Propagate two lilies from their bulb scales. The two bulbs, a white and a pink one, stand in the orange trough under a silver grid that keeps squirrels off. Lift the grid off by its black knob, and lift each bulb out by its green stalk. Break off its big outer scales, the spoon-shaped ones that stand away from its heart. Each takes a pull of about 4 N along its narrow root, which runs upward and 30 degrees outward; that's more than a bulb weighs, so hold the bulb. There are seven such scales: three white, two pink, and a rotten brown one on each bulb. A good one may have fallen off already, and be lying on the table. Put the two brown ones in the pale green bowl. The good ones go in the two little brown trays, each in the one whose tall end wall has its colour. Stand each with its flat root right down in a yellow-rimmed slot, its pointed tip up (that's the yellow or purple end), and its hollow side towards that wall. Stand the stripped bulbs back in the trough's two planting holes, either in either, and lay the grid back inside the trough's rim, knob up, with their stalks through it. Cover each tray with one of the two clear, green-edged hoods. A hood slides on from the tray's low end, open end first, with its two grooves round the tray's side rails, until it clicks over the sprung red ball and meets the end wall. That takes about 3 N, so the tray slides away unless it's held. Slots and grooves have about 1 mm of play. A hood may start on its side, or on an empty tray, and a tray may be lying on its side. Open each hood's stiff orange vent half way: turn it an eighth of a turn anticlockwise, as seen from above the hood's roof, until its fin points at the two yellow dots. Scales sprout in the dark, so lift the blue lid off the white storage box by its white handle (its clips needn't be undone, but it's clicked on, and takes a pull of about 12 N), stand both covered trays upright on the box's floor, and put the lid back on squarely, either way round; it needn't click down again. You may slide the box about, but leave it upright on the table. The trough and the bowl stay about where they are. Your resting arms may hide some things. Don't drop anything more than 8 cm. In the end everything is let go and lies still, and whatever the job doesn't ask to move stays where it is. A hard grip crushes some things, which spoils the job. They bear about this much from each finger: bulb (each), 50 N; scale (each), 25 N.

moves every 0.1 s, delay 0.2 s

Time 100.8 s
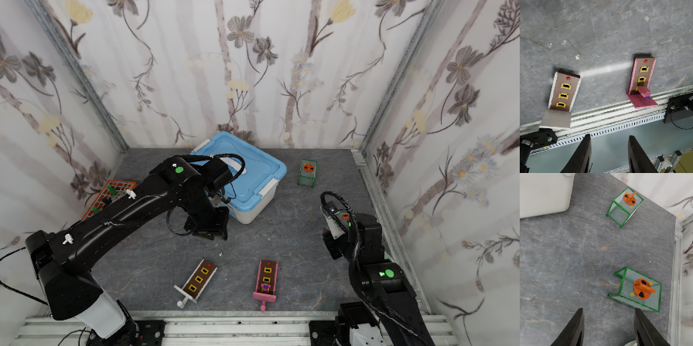C550 R557661331495563577588466533045 L471651316525596487596473489035

L475500533508503499500
L480500528507502499500
L479500527508502499500
L477501526508503500500
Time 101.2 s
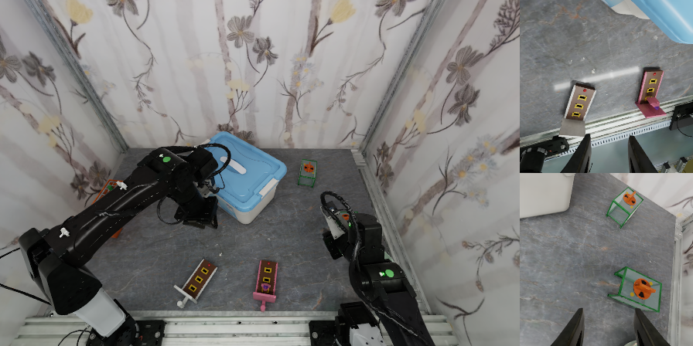C550 R557661331495563577588466533045 L463652324525596491596474488035

L472501530508503500500
L477499526507502500500
L475499524508502500500
L474500524508503501500
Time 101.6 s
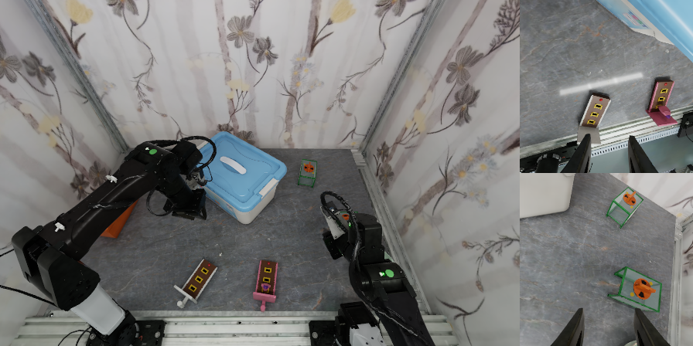C550 R557661331495563577588466533045 L454653331525597495596475488035

L468501526508503501500
L474500522507502501500
L473500520507503502500
L471501520507503502500
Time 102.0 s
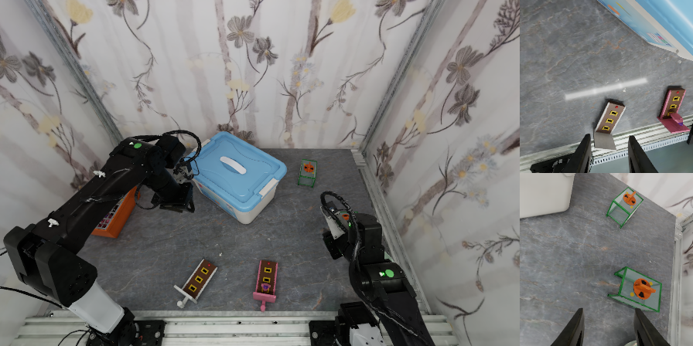C550 R557661331495563577588466533045 L444653337523597499596477488035

L465501522507503502500
L471501519506502502500
L470502517506503502500
L469502516506503503500
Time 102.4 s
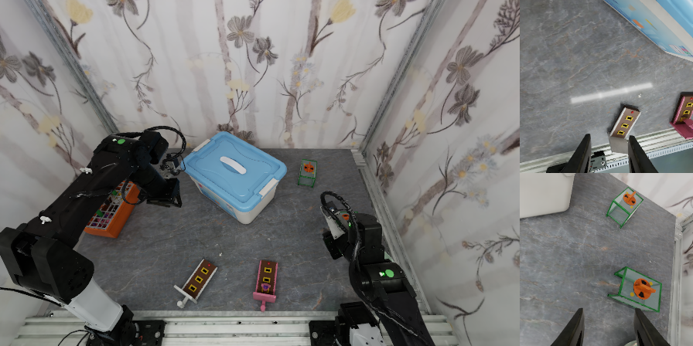C550 R557661331495563577588466533045 L433653341521598502597479488035

L462503517506503503500
L469502515506502503500
L469503513505503503500
L467503512505503503500
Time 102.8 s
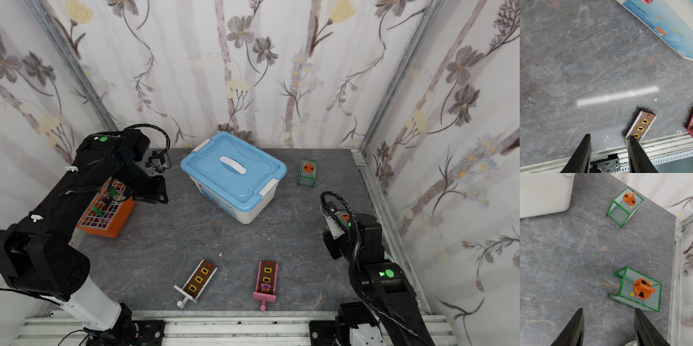C550 R557661331495563577588466533045 L420654345518598506598482488035

L461503512505503504500
L467503511505502503500
L468504509504503504500
L466505507504503504500
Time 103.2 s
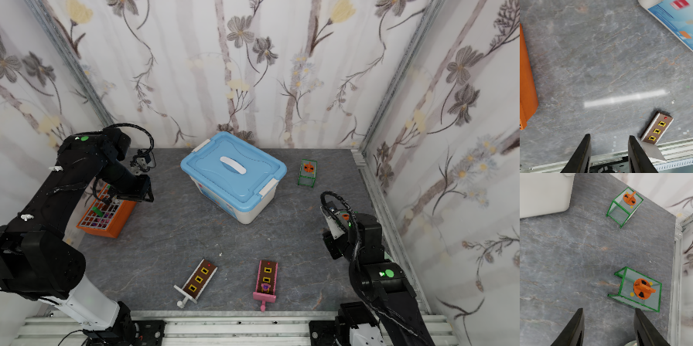C550 R557661331495563577588466533045 L410654346516598508598485488035

L460504506504503504500
L466504506504502504500
L466504507504502504500
L465505508504503504500
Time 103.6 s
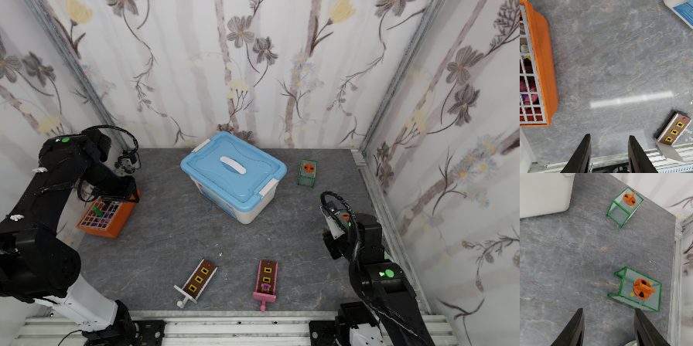C550 R557661331495563577588466533045 L398654345513599509599488488035

L459506508503503505500
L465507509503502504500
L466508515503503504500
L464508520504503505500
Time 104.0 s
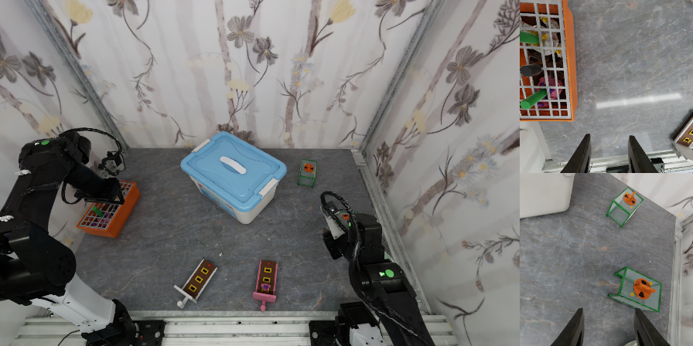C550 R557661331495563577588466533045 L387655344511599510599491489035

L458508524504503505500
L464506521505502505500
L469507523505502504500
L475508524504502504500
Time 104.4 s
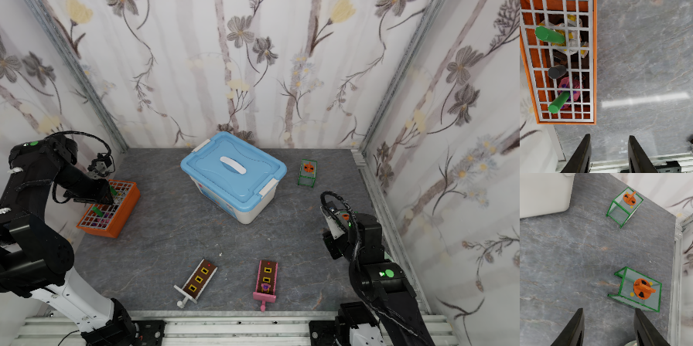C550 R557661331495563577588466533045 L376658346508599510599493488035

L476508527504502503500
L477509526504502503500
L481507520504501503500
L484505519504501503500
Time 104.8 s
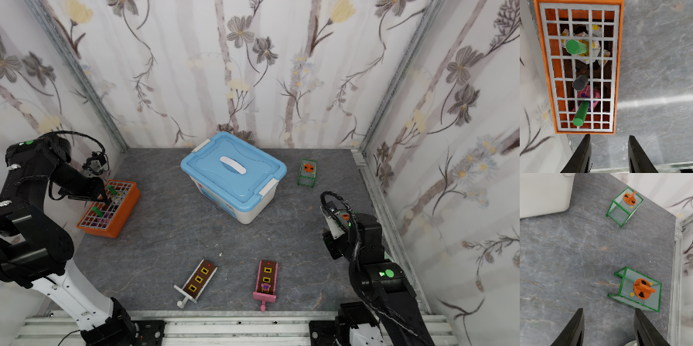C550 R557661331495563577588466533045 L369661350507599510599495487035

L487503518504501503500
L487504519504501502500
L487505517504501502500
L487505517504500502500
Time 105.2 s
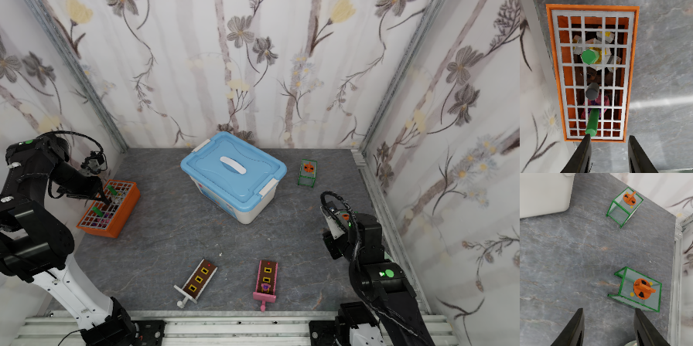C550 R557661331495563577588466533045 L365663353506599511599496487035

L488505517504500502500
L489504517504500502500
L491503515504501502500
L492502513503501502500
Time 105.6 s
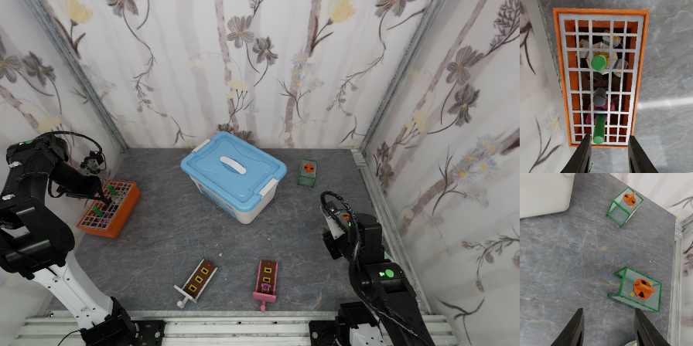C550 R557661331495563577588466533045 L363665355505599511599496487035

L493501512503501502500
L494501512503500502500
L494501511503500501500
L494501511503500501500
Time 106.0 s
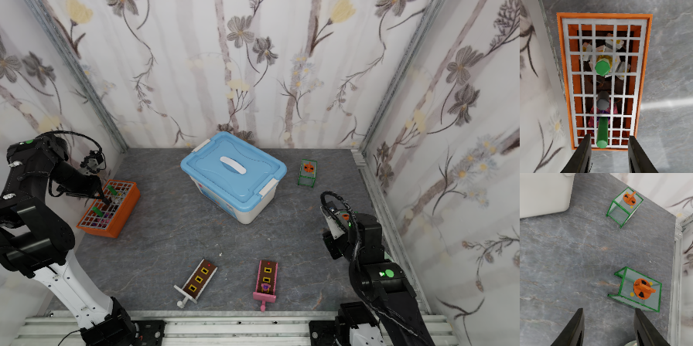C550 R557661331495563577588466533045 L363665355505599512599497486035

L495501509
L497501506
L499500503
L500499502
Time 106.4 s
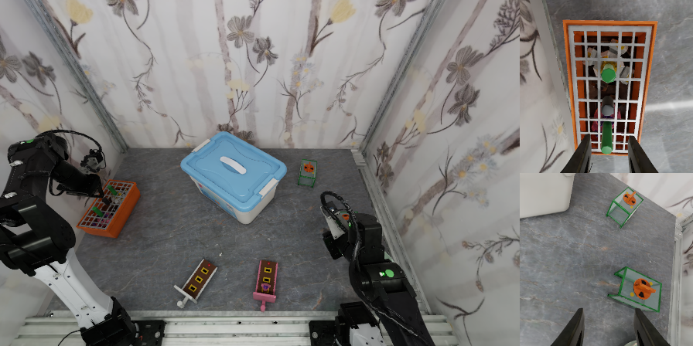C550 R557661331495563577588466533045 L362665357504599513599498486035

hold
hold
hold
hold
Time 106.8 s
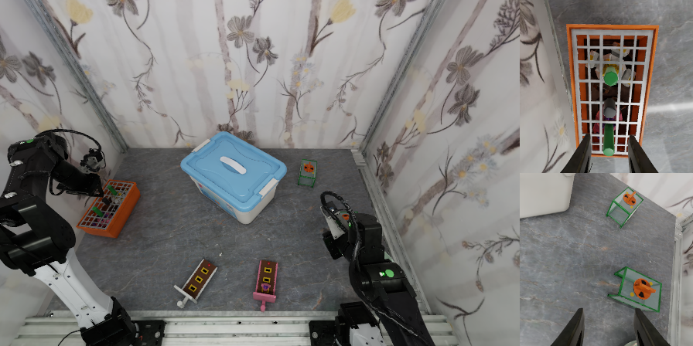C550 R557661331495563577588466533045 L361665358503599514599498486035

hold
L501511502
L500519504499501500500
L501525505
L502522503
L502520502
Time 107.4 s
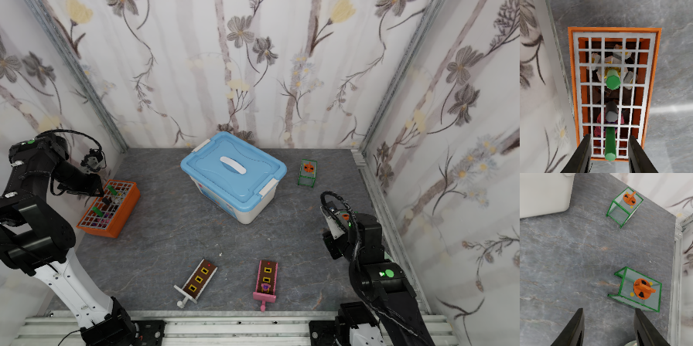C550 R557661331495563577588466533045 L361667359503599515599499486035

L501516501
L502516500
L502516500
L502515500
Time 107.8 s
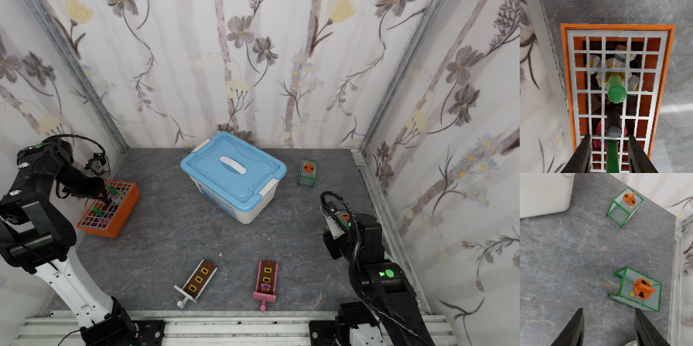C550 R557661331495563577588466533045 L360673360504599514599498486035

L503513500
L503514499
L503514499
L504512498499501500490
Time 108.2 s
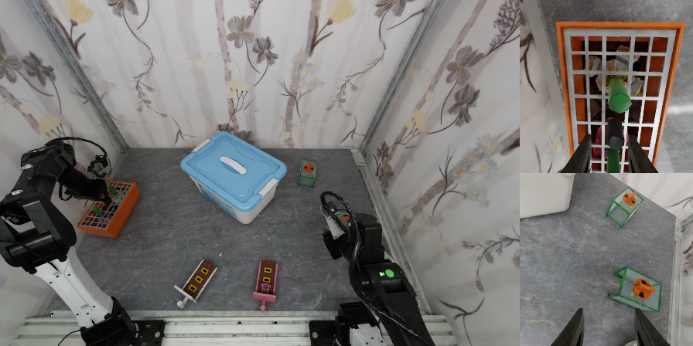C550 R557661331495563577588466533045 L360675360503599515599499486035

L504510498499501500490
L504507498499501500495
L503505498
L503504498
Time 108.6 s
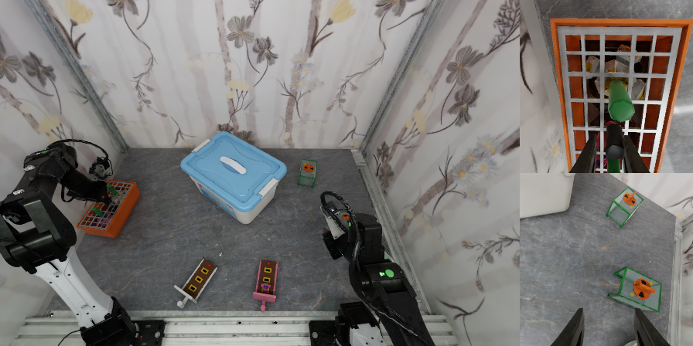C550 R557661331495563577588466533045 L360677360503599515599499486025

L504504498
L503503498499500500493
L503501499499500500493
hold
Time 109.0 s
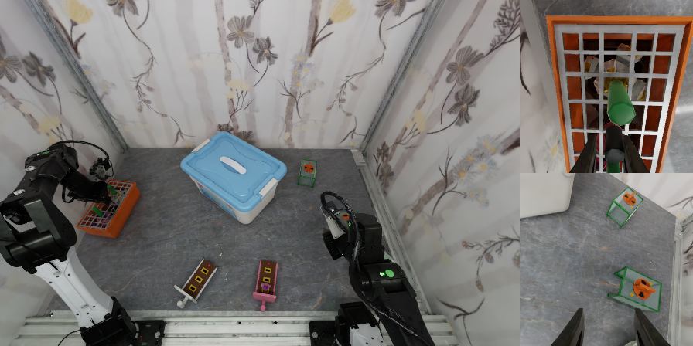C550 R557661331495563577588466533045 L360678360504599514599498486024

hold
hold
hold
L500499499500499500481
L500499499500500500481
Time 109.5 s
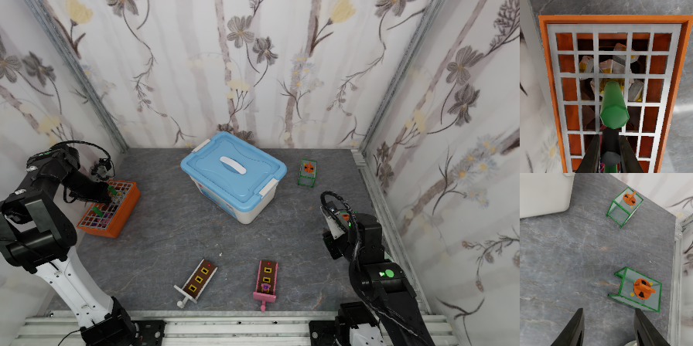C550 R557661331495563577588466533045 L361678360504599514599498485019

L499499499500500501485
L499499499500500501485
L499499499500500501485
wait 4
L500497500
L500494500501500501490
L500478499505500503490
L500461499509500505490
L500457500510500505490
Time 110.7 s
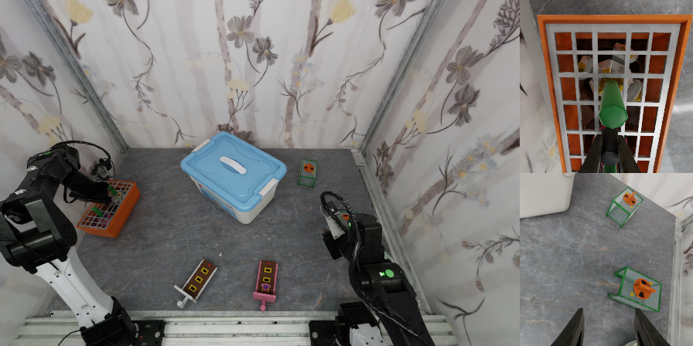C550 R557661331495563577588466533045 L361678360504599514599498485016

L501458499510500504490
L502467499508500503490
L502473499506500502490
L502473499506500502490
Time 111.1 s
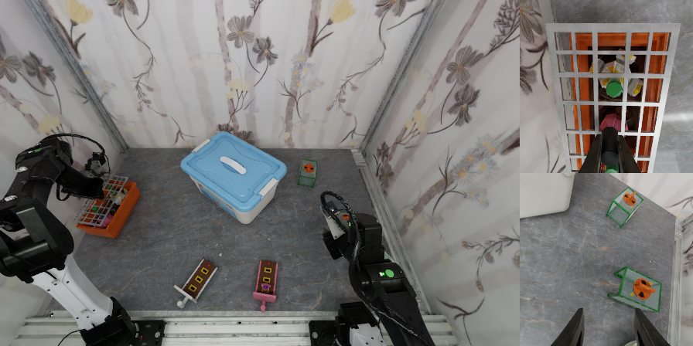C550 R557661331495563577588466533045 L361668359498598522599506485016

L502469499508500502490
L502464500509500503490
L502462500510500504490
L514475499506501501490
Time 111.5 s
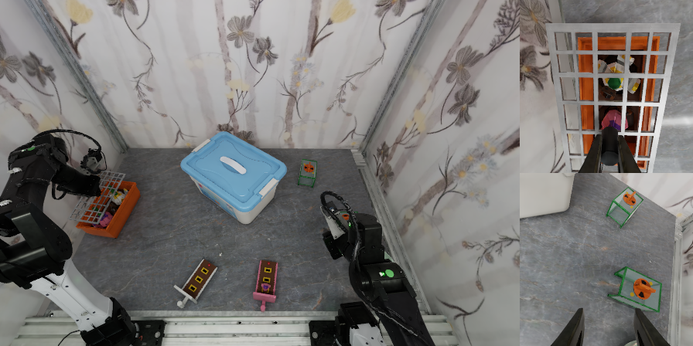C550 R557661331495563577588466533045 L361661359495596527599509486016

L525488498502502498490
L538499495498503496490
L544505492495503495490
L541504490496502495490
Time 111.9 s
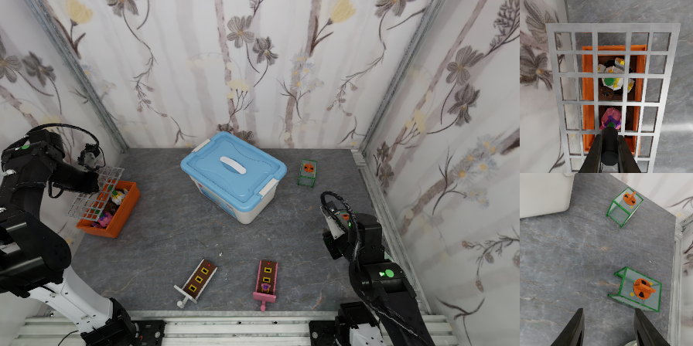C550 R557661331495563577588466533045 L365657358494595530598511485016

L538502488496501496490
L537503486496501496490
L538504485496501496490
L536512485496501496490
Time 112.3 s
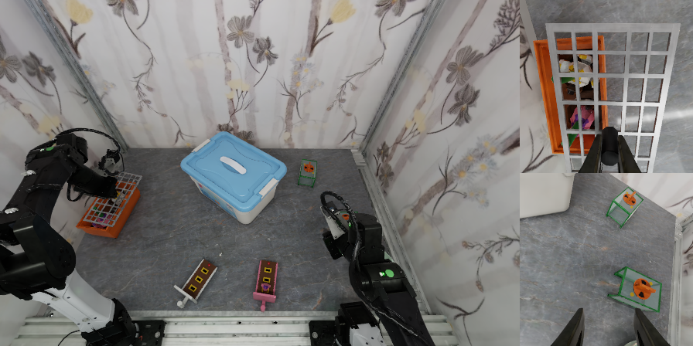C550 R557661331495563577588466533045 L379662355500597523598505479016

L533519486496501497490
L529522488497500497490
L519527496
L511530502502499499490
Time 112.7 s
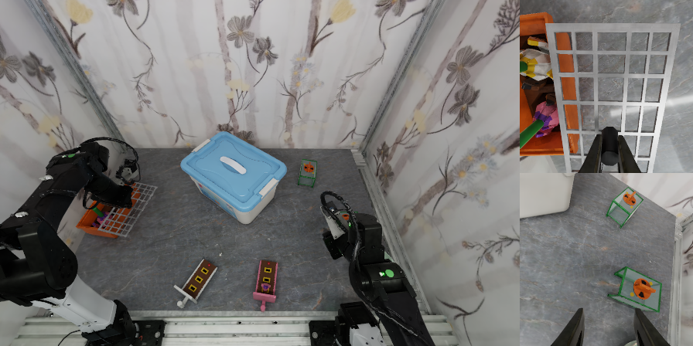C550 R557661331495563577588466533045 L392670348504599513597499475016

L505533506504498499490
L503520510505499500490
L502521511505499500490
L502522511505500500490
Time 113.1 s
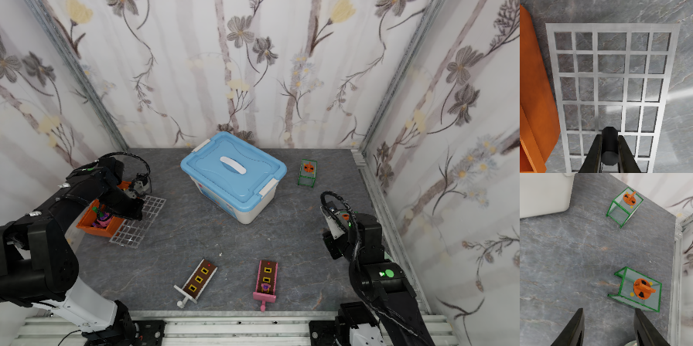C550 R557661331495563577588466533045 L395680344505599510597497476016

L502528507504500499490
L501522506
L501519509
L501516511
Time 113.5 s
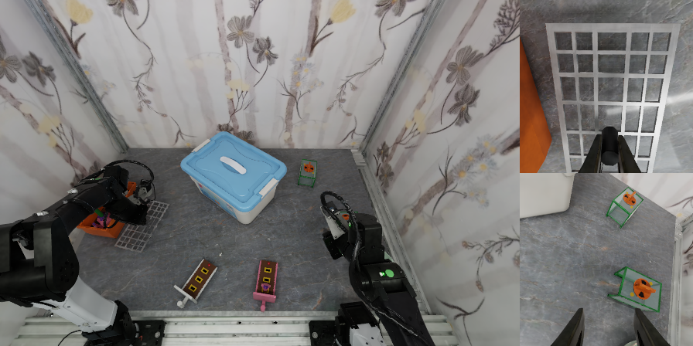C550 R557661331495563577588466533045 L396688344505599512597498476016

L501517509
L501516507
L502511507
L502510506
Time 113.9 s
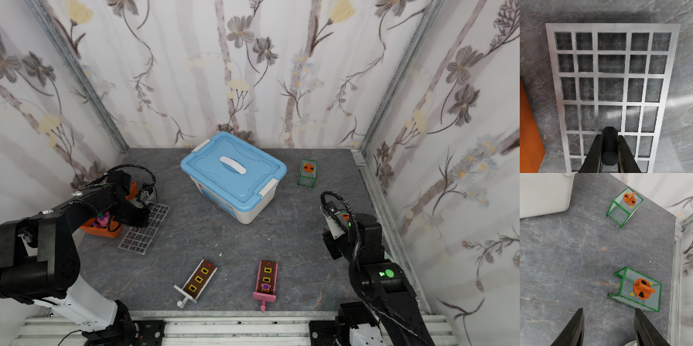C550 R557661331495563577588466533045 L395693345504599513597499476016

L502510506
L502512505
L502512504
L502511505
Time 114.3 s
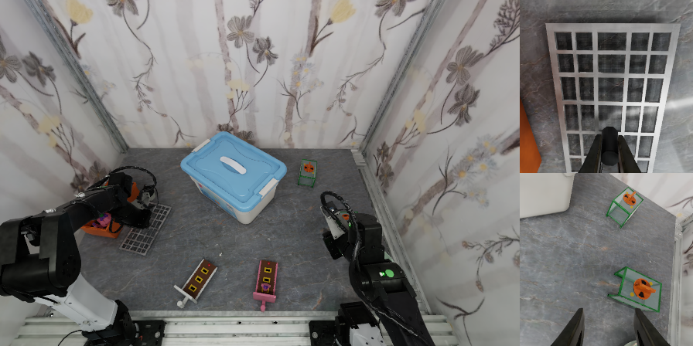C550 R557661331495563577588466533045 L395695345504599514597500476016

L502508505
L502506505
L502505504
L502505503
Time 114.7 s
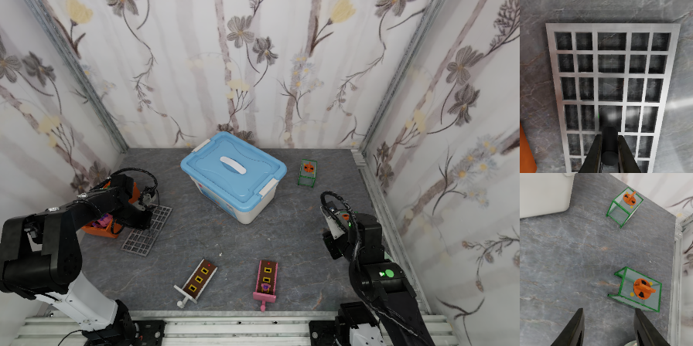C550 R557661331495563577588466533045 L395697345504599515597500476016

L502504502
L502501502
L502501502
L502501502
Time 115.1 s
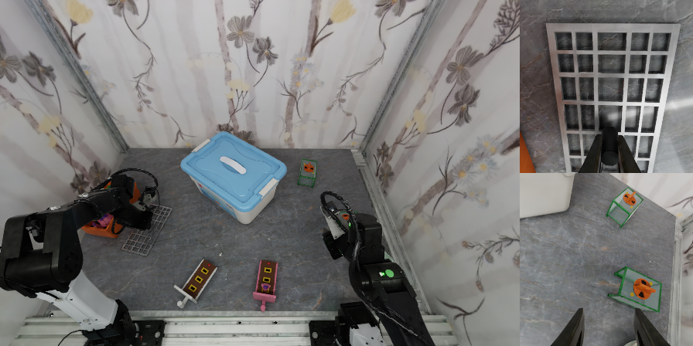C550 R557661331495563577588466533045 L395698346504599514597499476016

L502501502
L502501502
L502501502
hold
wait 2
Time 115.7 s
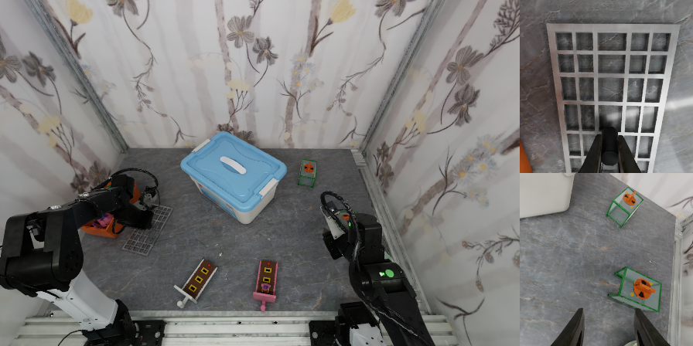C550 R557661331495563577588466533045 L396698346505599514597498476016

L500500501500499500519
L500500501500499500519
L500500501500500501516
L499496499
L498495499
